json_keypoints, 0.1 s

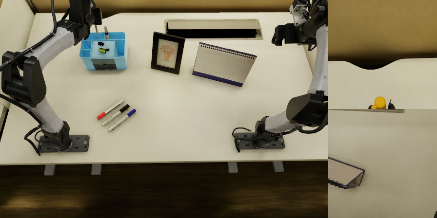R 277 -444 299, 46 -1 -89, 2 -100 2, 92. L 494 280 239, 90 1 -43, 0 -100 -3, 11. Camera -303 12 972, 42 -2 -91, -2 -100 1
{"right": {"points": [221.9, -443.4, 405.3, 275.7, -388.3, 297.6, 277.9, -500.1, 299.5]}, "left": {"points": [385.9, 278.9, 291.2, 494.1, 264.6, 238.9, 494.1, 295.8, 239.8]}}

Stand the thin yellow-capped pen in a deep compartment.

{"right": {"points": [221.7, -443.3, 405.2, 275.6, -388.2, 297.6, 278.0, -499.9, 299.6]}, "left": {"points": [383.8, 285.2, 298.7, 493.4, 274.7, 248.9, 492.7, 301.8, 249.1]}}
